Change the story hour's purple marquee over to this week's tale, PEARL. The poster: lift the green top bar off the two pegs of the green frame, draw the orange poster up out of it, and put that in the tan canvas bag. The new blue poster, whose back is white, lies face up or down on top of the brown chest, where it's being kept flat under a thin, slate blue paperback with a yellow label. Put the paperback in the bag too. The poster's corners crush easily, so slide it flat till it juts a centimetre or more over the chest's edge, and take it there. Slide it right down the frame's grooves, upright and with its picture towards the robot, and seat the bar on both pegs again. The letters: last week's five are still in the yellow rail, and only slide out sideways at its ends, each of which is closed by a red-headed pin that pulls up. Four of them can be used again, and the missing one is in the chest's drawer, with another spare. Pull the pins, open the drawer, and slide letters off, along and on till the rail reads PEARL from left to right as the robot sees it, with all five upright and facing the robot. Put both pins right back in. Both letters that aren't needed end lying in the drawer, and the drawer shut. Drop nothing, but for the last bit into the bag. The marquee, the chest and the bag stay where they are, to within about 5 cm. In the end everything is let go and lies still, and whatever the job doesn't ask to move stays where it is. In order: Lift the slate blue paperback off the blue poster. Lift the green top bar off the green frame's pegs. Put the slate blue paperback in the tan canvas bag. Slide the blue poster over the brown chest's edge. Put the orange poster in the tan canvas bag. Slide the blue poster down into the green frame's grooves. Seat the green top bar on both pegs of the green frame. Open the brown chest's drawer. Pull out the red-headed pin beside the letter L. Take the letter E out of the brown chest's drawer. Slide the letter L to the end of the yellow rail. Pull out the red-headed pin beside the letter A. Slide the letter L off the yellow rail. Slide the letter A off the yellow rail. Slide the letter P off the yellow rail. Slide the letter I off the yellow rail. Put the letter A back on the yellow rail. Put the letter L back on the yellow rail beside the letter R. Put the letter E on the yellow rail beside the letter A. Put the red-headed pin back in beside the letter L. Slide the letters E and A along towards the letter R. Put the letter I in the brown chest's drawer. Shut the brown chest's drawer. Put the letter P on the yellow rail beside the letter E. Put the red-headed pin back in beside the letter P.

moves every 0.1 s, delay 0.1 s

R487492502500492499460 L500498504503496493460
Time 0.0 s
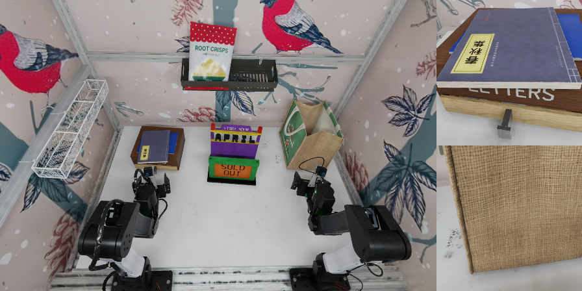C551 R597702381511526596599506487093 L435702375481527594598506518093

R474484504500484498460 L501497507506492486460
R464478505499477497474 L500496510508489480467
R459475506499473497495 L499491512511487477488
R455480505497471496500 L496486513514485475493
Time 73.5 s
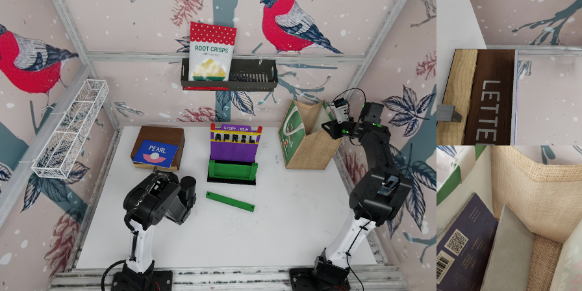C551 R615669423466558574590499543021 L439703376424508564494400505037

L496499493499497502500
L496499493498497502500
L496500494498498502500
L496501494497498502500
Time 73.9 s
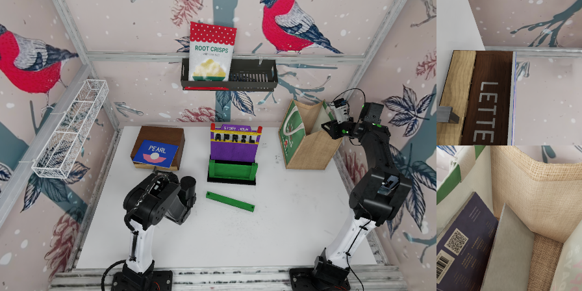C551 R615669423466559573590500543021 L439703376423507564494400504037

L496501494498498502500
L496501494498498502500
L496501495498498502500
L497500496
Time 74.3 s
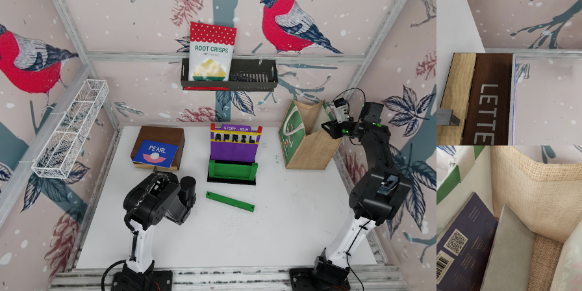C551 R615669423466559573590500543021 L438703376423507563495400505037

L498500497
hold
hold
hold
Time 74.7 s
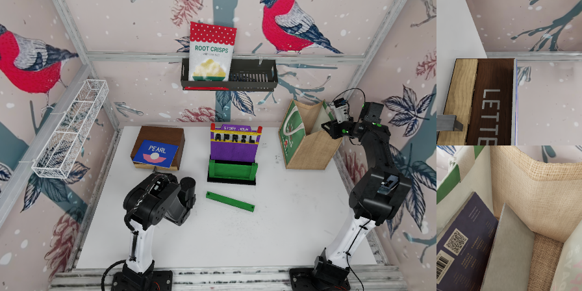C551 R615669423466559573590500543021 L438703375422507562496400506037

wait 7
R500486497505500503500 L503497509
R500473493510500505500 L504497517501501501500
R500462491514500506500 L506496525502501502500
R498451487517500506500 L506498529502502502500
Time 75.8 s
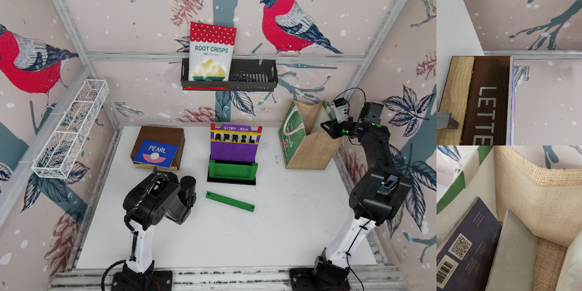C551 R613668423462556574590503544021 L438701377422506562496400505037

R499445477517501504500 L504503527501502503500
R498449468515501503500 L503503525501502503500
R498460468511501502500 L502503520501502502500
R497471470508501501500 L502503517
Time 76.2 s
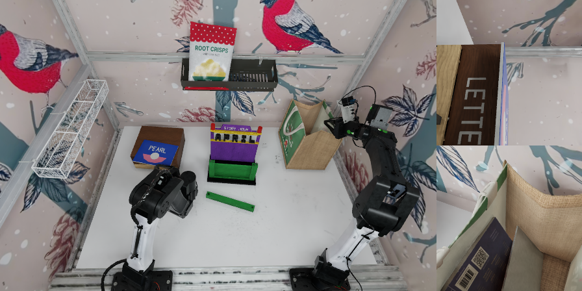C551 R612657417460545580590503544021 L439701383421503561498400503037

R498482473505501500500 L502504514
R499489474 L502505514500502501500
R500490476 L502507513500503502500
R501489478 L502507512500503502500
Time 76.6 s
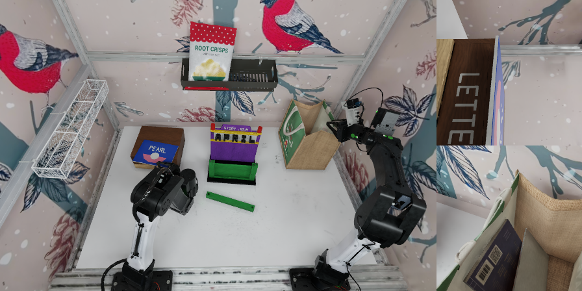C551 R611653410459542581590503544021 L439700386421502561499400502037

R500491480 L502507510
R501491482 L502505510
R501493483 L502505510
R501494483501501498500 L502506510
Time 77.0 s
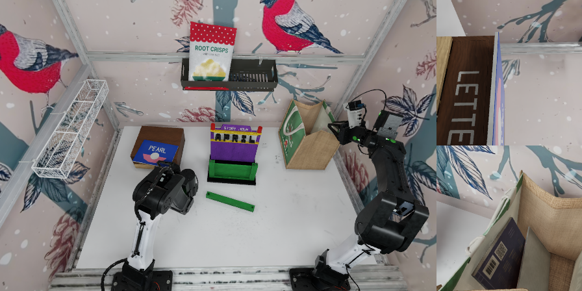C551 R610652406459541581590503544021 L439700387421501562500400502037

R501495485 L502507509
R501494487 L502507508
R502495489 L502508507
R503495491 L502507507
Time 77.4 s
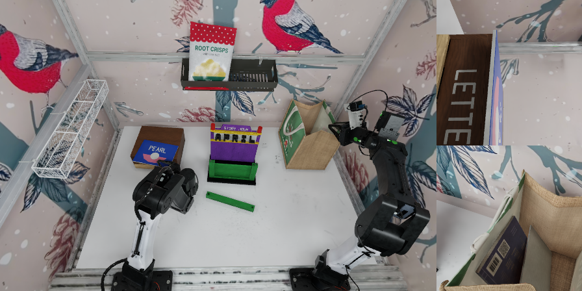C551 R610651405459541581590503544021 L439700388421501562500400502037

R503493491502501497500 L502506506
R503493492503501497500 L501503504
R503492492503501497500 L501500502
R503492492503501497500
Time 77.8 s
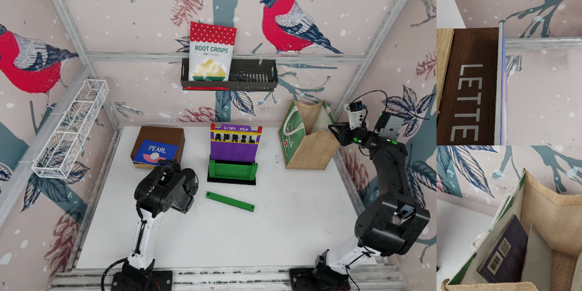C551 R610651405458541581590504544021 L439702390422501563501400502037

R503492492503501497500
R503492492503501497500
R502493493502501498500
R501497496
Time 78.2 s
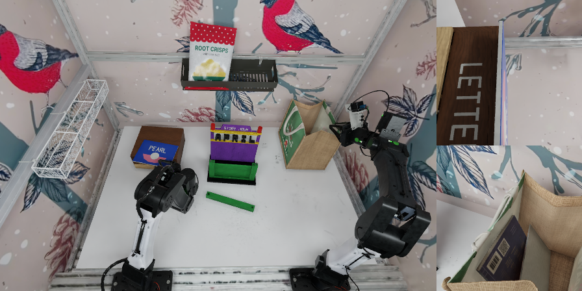C551 R610650403459541582590502544021 L439702390423501563501400502037

hold
R501504500
R502503501
R502501501
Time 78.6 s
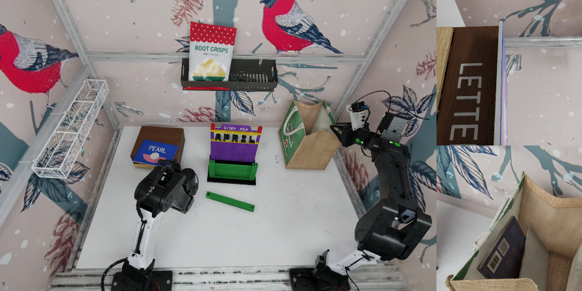C551 R610649402460540582590501544021 L439702390423501563501400502037

hold
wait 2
R488503493498501506538 L500500500500499500464
R475504485497501513538 L500500500500499500464
R472504483496502515522 L500500500500499500484
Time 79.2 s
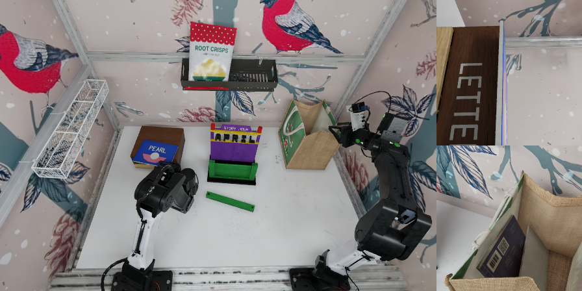C551 R610651401460541582590503543048 L439702390423501563501400502010

R466498480497502518500
R463495480497502520500
R468498482496502519500
R467499481495502521500
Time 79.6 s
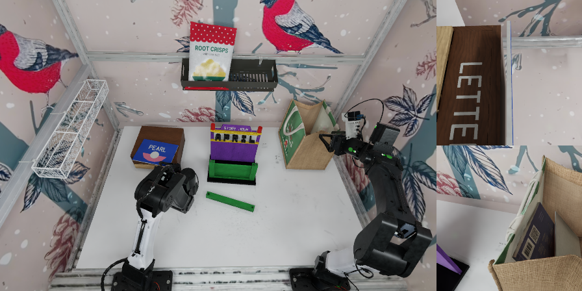C551 R601654394456539581590519539059 L439702390423501563501400502004

R466501481495503522500
R470502483495502519500
R468500482495502520500
R468498482496503521500
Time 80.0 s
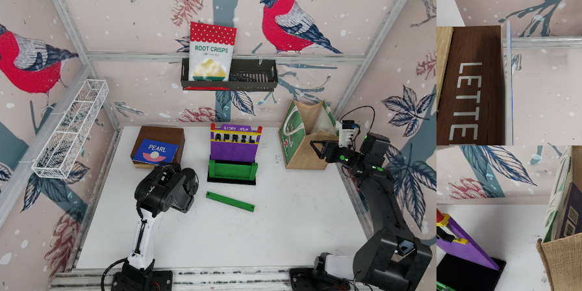C551 R592656387451536579585538535059 L439702390422501563501400502004

R470500483496503520500
R469500481495503521500 L500487499
R470498482495505521500 L501475498500501500497
R473500485495505519500 L501470497
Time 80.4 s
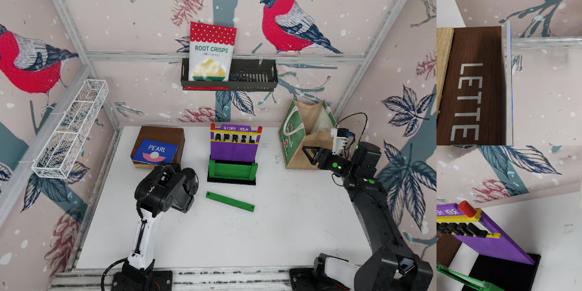C551 R582658380446531578577555532059 L439702390422501563501400504004

R472500484495505520500 L507463492502506499497
R472500484495506521500 L514466486501511499497
R476501486495505519500 L516476485499512500497
R475499484495506520500 L523480485501516500497
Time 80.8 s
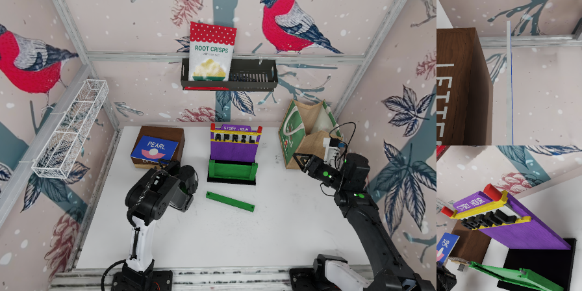C551 R572661372441526577566571526059 L441693387425501566501400503004

R474498485495507521500 L527482483502519499497
R477500486495506519500 L525486484502518499497
R476500486494507520500 L528481483503520498497
R477499486494508522500 L529480483503521498497
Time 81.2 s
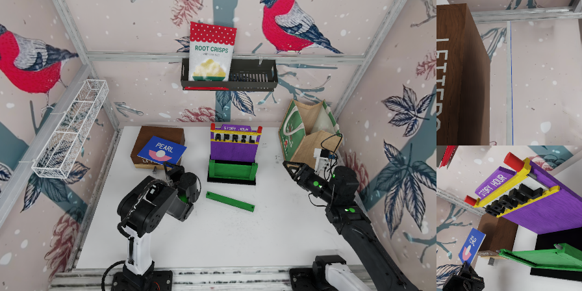C551 R562662365438521575553582520059 L448690382436502576502400505004

R479500487495507519500 L526484484502519499497
R478500486495508521500 L528483484502520499497
R478499487494510522500 L530484483501521499497
R481499489495509520500 L526486484501519499497
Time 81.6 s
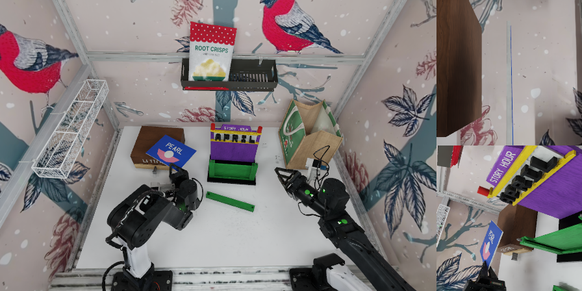C551 R553665358436516575538591513059 L456686377450502587502400504004

R481499489495510521500 L529484484501521499497
R482499490494511522500 L531485484501522499497
R486498492496510519500 L526488485501519499497
R485496490496511520500 L530486485501521499497
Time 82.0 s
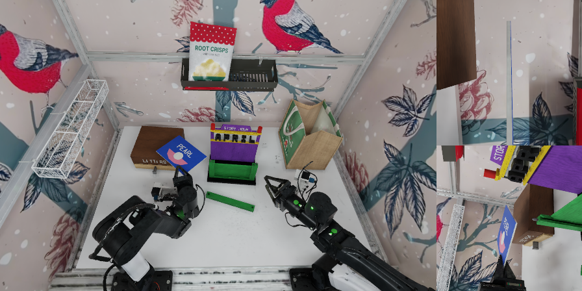C551 R543668350434512574523597505059 L465682373468502595502400503004

R484495490495512523500 L532486485501523499497
R487495492496510519500 L527489487501519499497
R498495500498510514500 L530487487501521499497
R509492508500511509500 L533487487500523499497
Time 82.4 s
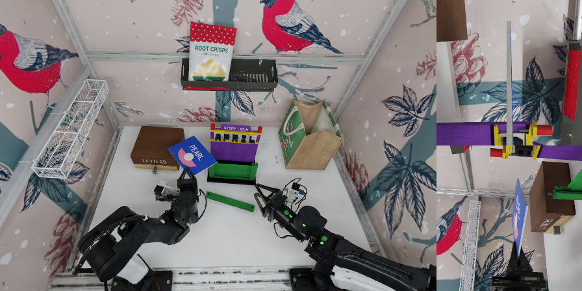C551 R535669344434506575509600499059 L473679370485502599502400503004

R509491506501508507500 L540481486501527499497
R506493504501505505500 L543475486502529497497
R504496503500503504500 L533481490502522497497
R502498501500502502500 L533482491502522497497
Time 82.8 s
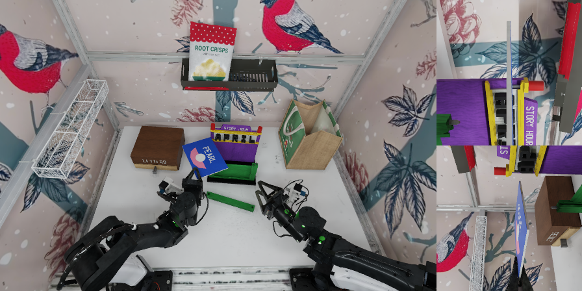C551 R537668346440503580503600499059 L483675367507503600503400503004

R501500500 L533480491502521497497
L532476491503521496497
L529473491504519495497
L525474491504517494497
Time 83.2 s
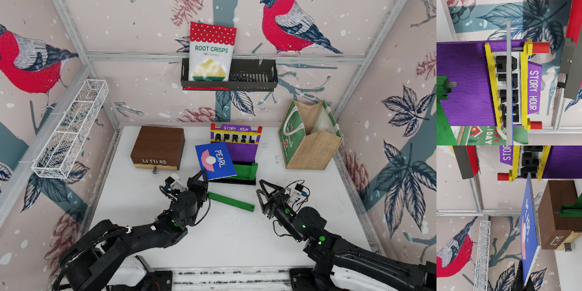C551 R538667347442502581502600499059 L491675366524507597505400505004

L521476492504515495497
L518476492504513494497
L516475493505511494497
L514474494505510493497
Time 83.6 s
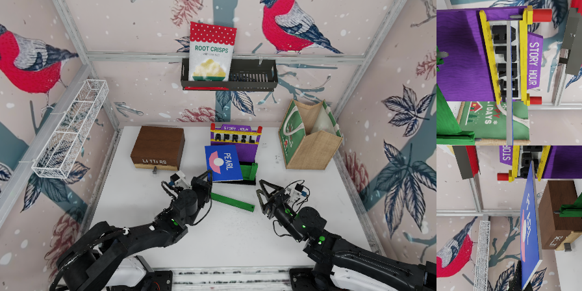C551 R538667347442502581502600499059 L496674364535508593506400506004

L512473495505509493497
L509474496505507493497
R499501499 L506475496505505493497
R499500499 L504477496505503493497
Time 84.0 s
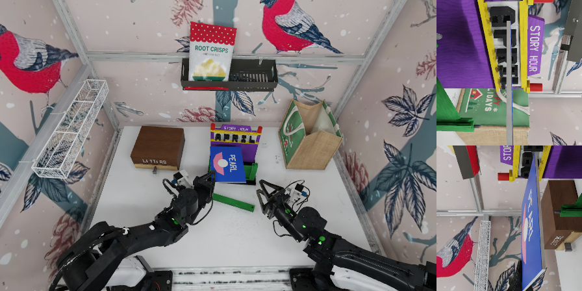C551 R538667347442502581502600499059 L499674363541509591507400507004

L502478496505503494497
L502478496505502493497
L501477497505502493497
L501477496505502493497
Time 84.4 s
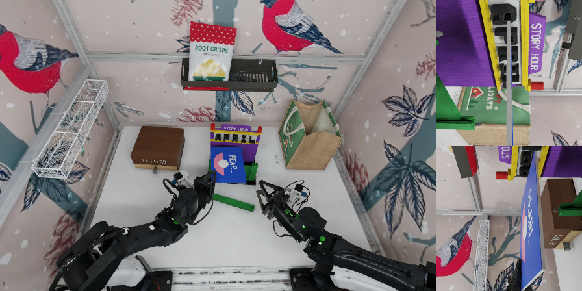C551 R537668346441503581502600498059 L499674363542509590507401507004

R500498501 L501477497505502493497
R500498501 L501477497505502493497
R500498501 L501479498505502494497
R500498501 L501484499504501495497
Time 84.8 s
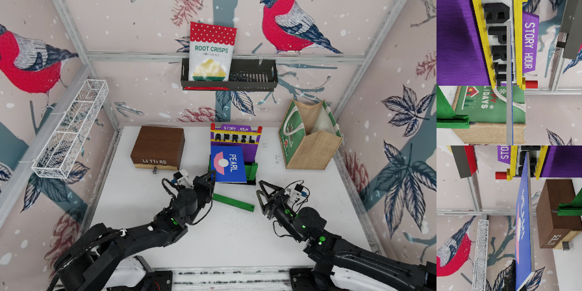C551 R537668346441503581502600498059 L499672363543507590505400505004

R500498501 L502489499503501496497
R500498501 L501493500502501497497
R500498501 L501495500
R500498501 L500497500
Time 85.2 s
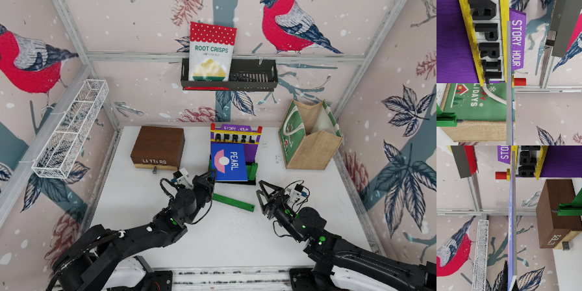C551 R537668346441503581502600498059 L500669362544503590502400503004

R500498500
R500498500
R500498500
R500498501
R494494510501500501500
R488490520502500502500
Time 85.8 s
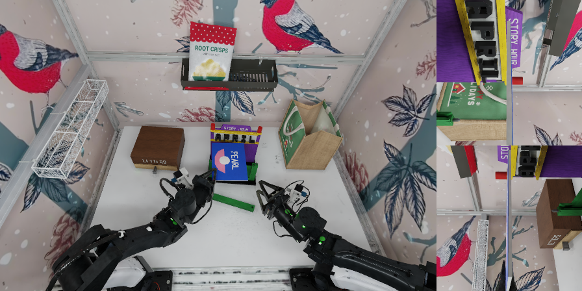C551 R537667346441503581502600498059 L500668362544502590501400502004

R483489527503500502500
R482493529503500502500
R484493525503499502500
R487487521505499504500
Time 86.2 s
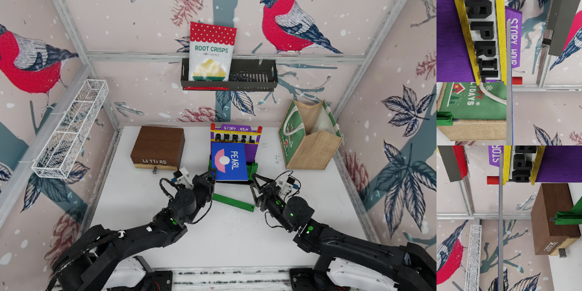C551 R532670355442506581505600496059 L500668362544502590501400502004

R489486517505499504500
R491490514504499503500
R493492512503499502500
R495493511503499502500
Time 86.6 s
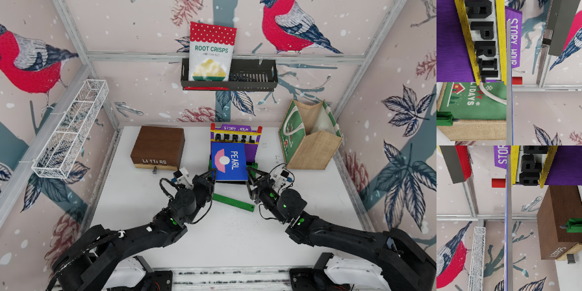C551 R528668360442504581503600498059 L500668362544502590501400502004

R495495509
R495496508
R495497508
R497496507
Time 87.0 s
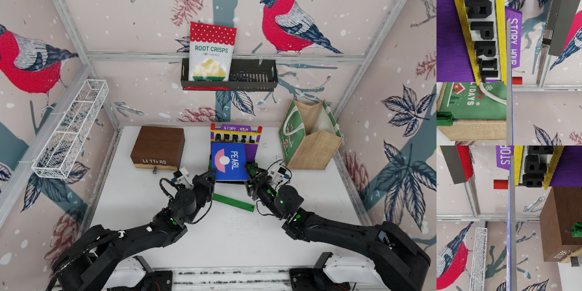C551 R526668363441503581503600499059 L500668362544502590501400502004

R499496504
R500497502501500500500
R501498501
hold
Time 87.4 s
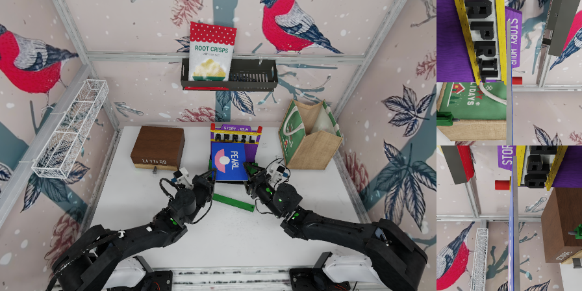C551 R525667364441502581502600499059 L500668362544502590501400502004

R501501500500500500460
R501502500500501500460
R501501500500500500460
R501501500500500500479
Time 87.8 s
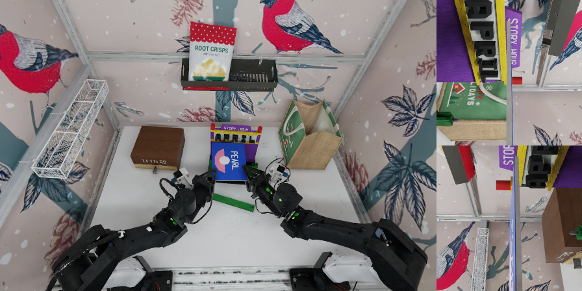C551 R525667364441502581502600499015 L500668362544502590501400502004

R501501500500500500491
R501501500 L501504501
R502501500 L501504501
R501501500 L501504501
R501502500 L500504501
R501501500 L501504501
L501504500
L501504500
L500504500
R501502500 L500504501
R501502499 L500504500
L500504500499500502532
L500504500499500502532
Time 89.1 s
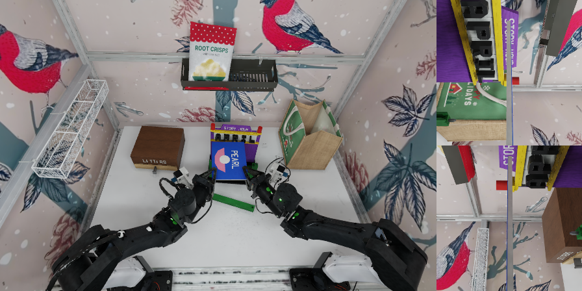C551 R525667364441502581502600499004 L500668363544501590500400501008

L500503500499499501523
hold
R500497500
R500497500
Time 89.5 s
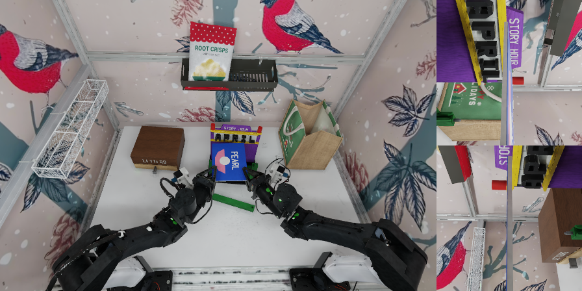C551 R525668364441503581504600499004 L500669363544503590502400502034

R500497500
R500497500
R500497500
R500497500
R500497500 L493503487500500500500
R500497500 L486506474499500501500
R500497500 L485507474
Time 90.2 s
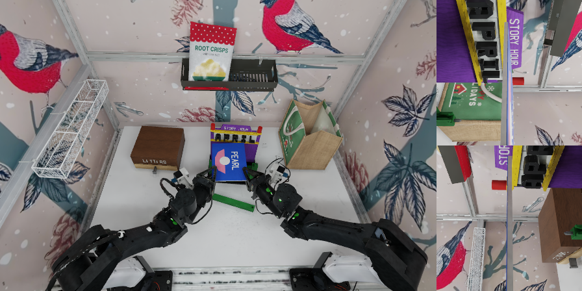C551 R525668364441503581504600499004 L500668361544503590502400502034

R500497500 L481508470
R500497500 L480510470499499503500
R514501500501499499496 L485512475500502511500
R529504499502498497496 L491509487503505517500
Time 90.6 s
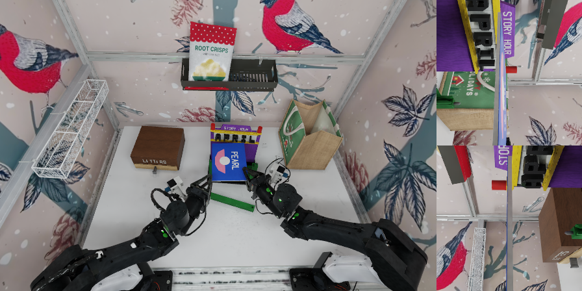C551 R526668364441503581503600499004 L496666351546500589500400500034

R526505499501498497496 L497512497502504516500
R510498500506492492496 L505519503502506521500
R493494503511486488496 L510517505503509523500
R488497504513482483496 L512516508505512525500
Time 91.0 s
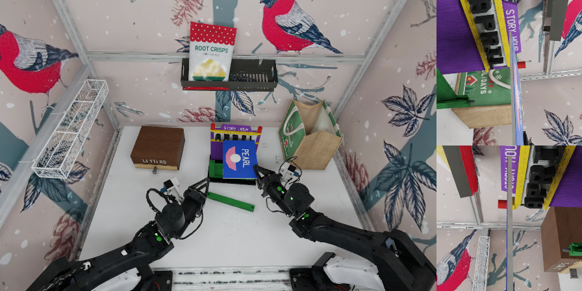C551 R535667366441501581504600502004 L494669350547505588515401498034

R489496507515482481496 L513512508506513525500
R486493504517481481496 L513511507508515525500
R485491502518480481496 L513512506508517525500
R485493502518479480496 L512513506508518525500
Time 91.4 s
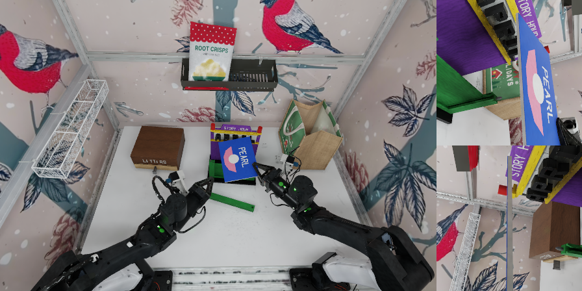C551 R534667369431501572517597516004 L497673354553515584538408492034

R486495502517480480496 L511513506508518524500
R487497502517480480496 L511513505509520523500
R488500501516480480496 L510513505509520523500
R489503502515480479496 L508513504510522522500
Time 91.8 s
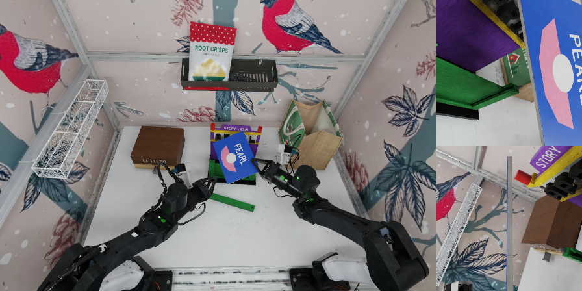C551 R532663371420501560528589536004 L498677358560524576556420481034

R489503502515480479496 L507512504510523521500
R489504502515480480496 L505512503511524519500
R490506502515480480496 L504513503511524518500
R491508501514481480496 L503512501512526516500
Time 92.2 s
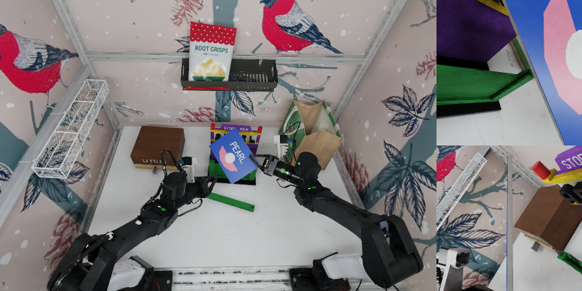C551 R531661373412506547535576555004 L499681362567532567567434465034

R492509501513481480496 L501510502513527515500
R493509501513481480496 L499508501514528513500
R494510501513481480496 L498507500515528511500
R495512500512481480496 L495506499516529508500
